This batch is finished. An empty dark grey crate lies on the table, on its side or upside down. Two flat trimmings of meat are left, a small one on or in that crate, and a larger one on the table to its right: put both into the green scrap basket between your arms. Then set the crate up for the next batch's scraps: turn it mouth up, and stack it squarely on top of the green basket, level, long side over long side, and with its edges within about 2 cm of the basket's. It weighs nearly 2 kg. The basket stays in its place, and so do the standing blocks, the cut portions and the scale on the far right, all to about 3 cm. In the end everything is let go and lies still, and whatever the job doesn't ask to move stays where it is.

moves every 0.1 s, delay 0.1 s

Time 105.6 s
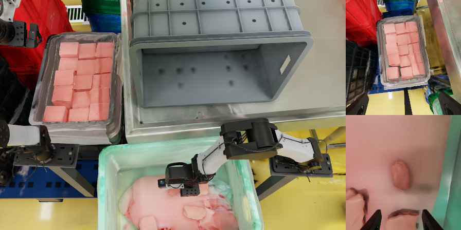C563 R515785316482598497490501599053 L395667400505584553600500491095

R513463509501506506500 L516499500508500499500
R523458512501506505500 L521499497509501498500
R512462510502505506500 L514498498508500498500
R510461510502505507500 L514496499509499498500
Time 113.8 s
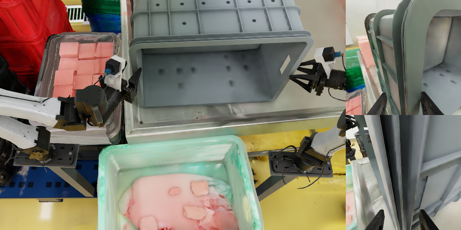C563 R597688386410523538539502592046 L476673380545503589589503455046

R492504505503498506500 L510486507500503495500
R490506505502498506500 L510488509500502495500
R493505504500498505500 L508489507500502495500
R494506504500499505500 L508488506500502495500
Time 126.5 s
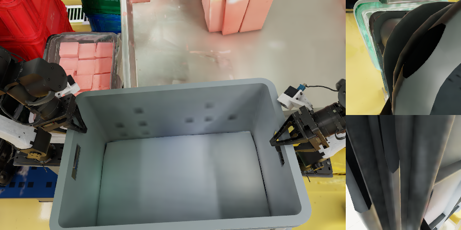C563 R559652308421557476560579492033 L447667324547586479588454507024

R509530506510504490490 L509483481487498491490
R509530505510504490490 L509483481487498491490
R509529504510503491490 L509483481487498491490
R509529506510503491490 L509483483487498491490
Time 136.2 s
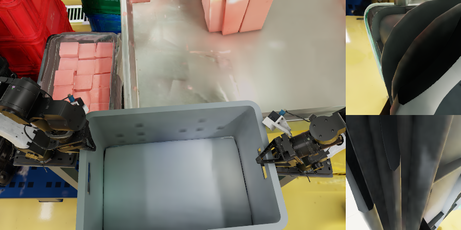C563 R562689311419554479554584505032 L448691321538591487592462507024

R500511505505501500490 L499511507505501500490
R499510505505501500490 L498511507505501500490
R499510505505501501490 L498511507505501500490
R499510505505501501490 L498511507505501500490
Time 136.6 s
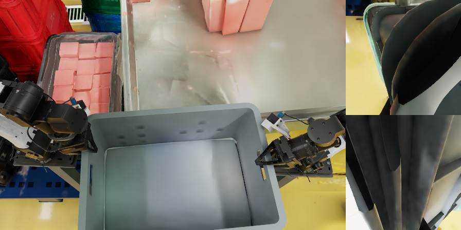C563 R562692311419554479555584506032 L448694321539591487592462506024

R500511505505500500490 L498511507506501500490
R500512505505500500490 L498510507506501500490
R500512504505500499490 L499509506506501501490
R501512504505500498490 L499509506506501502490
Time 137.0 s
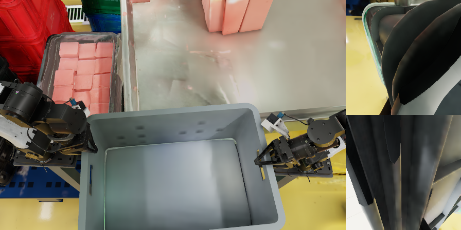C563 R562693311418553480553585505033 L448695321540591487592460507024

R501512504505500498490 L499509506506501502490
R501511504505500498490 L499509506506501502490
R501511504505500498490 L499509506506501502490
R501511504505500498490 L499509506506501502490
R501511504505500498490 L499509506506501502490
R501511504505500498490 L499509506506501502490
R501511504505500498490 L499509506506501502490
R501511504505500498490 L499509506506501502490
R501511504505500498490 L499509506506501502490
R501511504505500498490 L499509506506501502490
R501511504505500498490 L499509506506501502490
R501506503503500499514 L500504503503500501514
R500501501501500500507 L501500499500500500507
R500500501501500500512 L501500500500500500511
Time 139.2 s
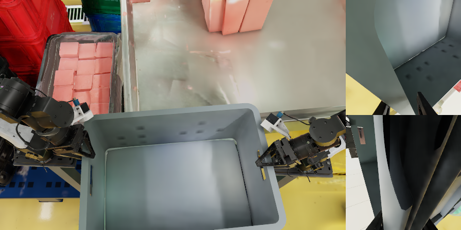C563 R562692310417551477549586515044 L448687315548583472585448490036

R498500503494507498500 L501526522505477514500
R499499501495505499500 L501526522505477513500
R499499500496503500500 L501526522505477513500
R500498500 L501526522505477513500
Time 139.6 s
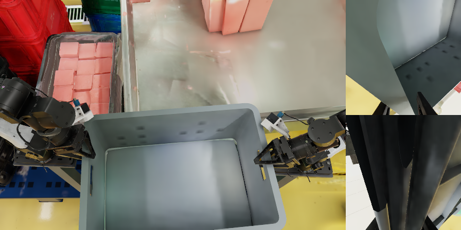C563 R562693311417552480552585508044 L448688315547584473585449491036

L501524522506479512500
L500519521506481509500
R501499498 L499514519505483506500
R501499498 L499514518505483506500
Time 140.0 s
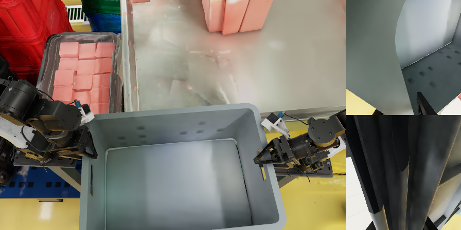C563 R562692312417552480552585506044 L448690316543587475588454494036

L499514519505483506500
L500514519505483506500
L499514518505483506500
L499514518505483506500
L499514519505483506500
L499514519505483506500
L499514518505483506500
L499514518505483506500
L500500500500500500500
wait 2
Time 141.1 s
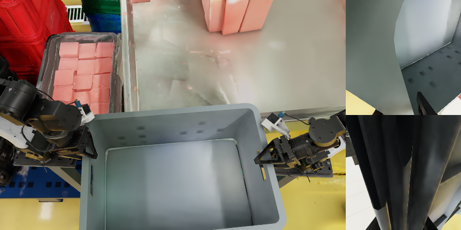C563 R562692311417551479551586506044 L448690315543587475588454492036

L500500502499495501500
L500500503499494501500
L500500503499493501500
L500500503499494501500
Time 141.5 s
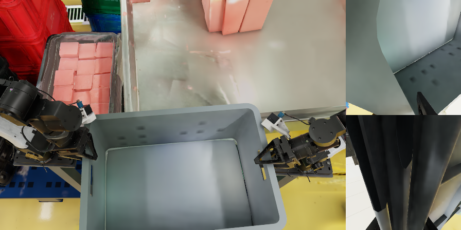C563 R562692311417551479551586506044 L448691315543587474588453489036

L500500503499494501500
L500500503499495501500
L500499502499495500500
L500499502499496500500
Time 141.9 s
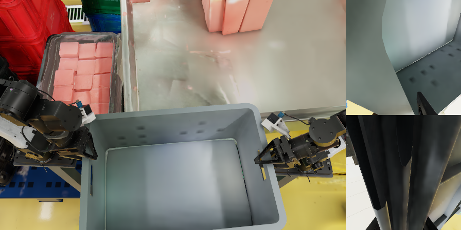C563 R562692311417551479551586506044 L448691315543587474588454490036

L500500502499496500500
hold
hold
R504497501500500500510 L499499502500498500519
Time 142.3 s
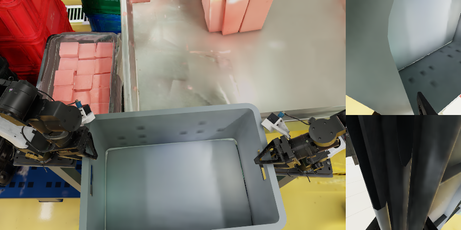C563 R562692311417551479551586506044 L448691315543587475588454492037

R508494501500500499510 L498497502500498501519
R516491503500500497522 L491490504501501501522
R521489507500502494517 L482484505502505503512
R526488511501504488516 L476474507503507503512
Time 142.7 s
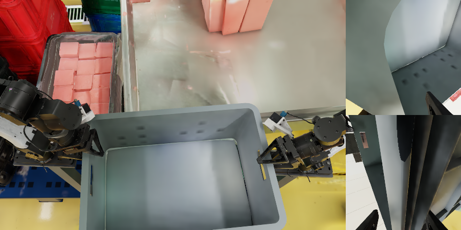C563 R564689310417550477550586507065 L451688316548585476587451501063

R529489513501505483507 L470471508504509505506
R525478512502505481500 L468468506505510501500
R520472511503505480500 L468466503506511496500
R514460508503504483500 L472463500507511490500
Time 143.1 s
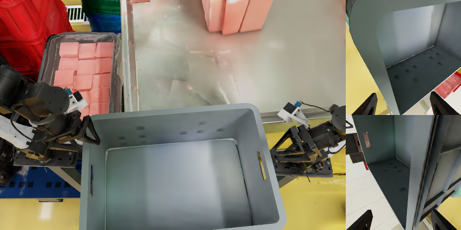C563 R570677312420555477556583506076 L449676319554581477584446505072

R511454506502503487500 L477459500509510485500
R510474505502503489500 L481473501508508490500
R510497505501503490500 L485489503508507497500
R509516506502503489500 L489505504508506503500
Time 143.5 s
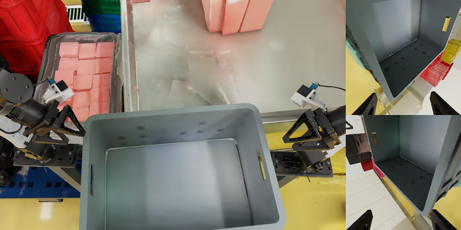C563 R572659313422559478559580506076 L445662319567571477573432502072

R507517506502503491500 L489507502507507504500
R504513504501503493500 L488507500507507504500
R503511503501502494500 L488507500507508504500
R502509502501502495500 L489507500507507504500
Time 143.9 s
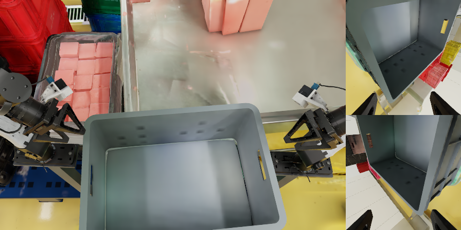C563 R573661313425563479563577506076 L445662319567571478573432501072

R500507502501502496500 L491505500506507503500
R499505501 L494503499504506502500
R498503501 L497502499503504501500
L499501499
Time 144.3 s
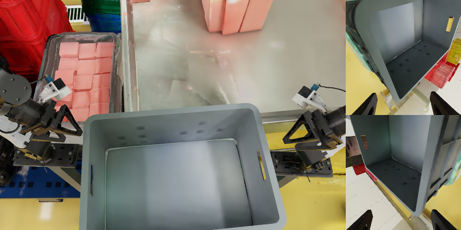C563 R574663314428566480566575505076 L443663320564574479575434495072

hold
hold
hold
hold
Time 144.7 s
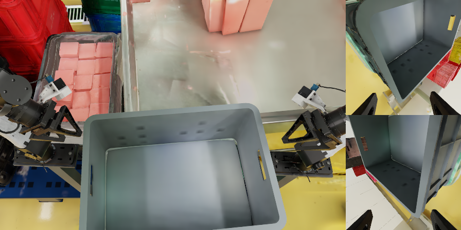C563 R574663314427566481567574505076 L443664320563574479575434492072

hold
hold
hold
hold
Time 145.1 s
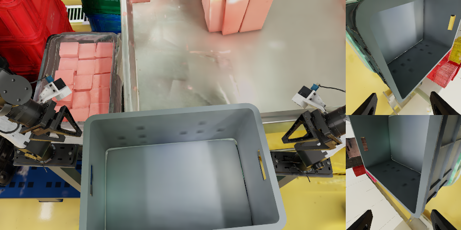C563 R574663314427566481567574505076 L442664320563574479575434492072

hold
hold
hold
hold
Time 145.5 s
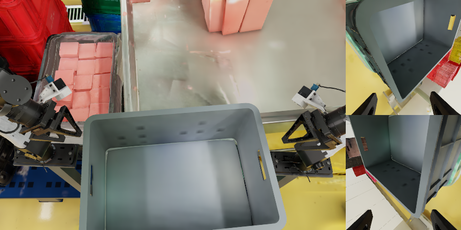C563 R574663314427566481567574505076 L442664320563574479575434492072

hold
hold
hold
hold
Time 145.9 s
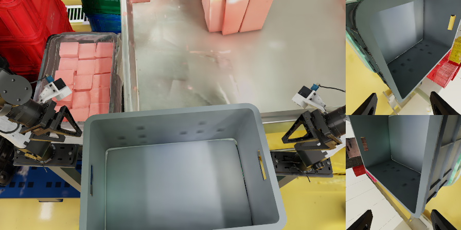C563 R574663314427566481567574505076 L443664320563574479575434492072

done
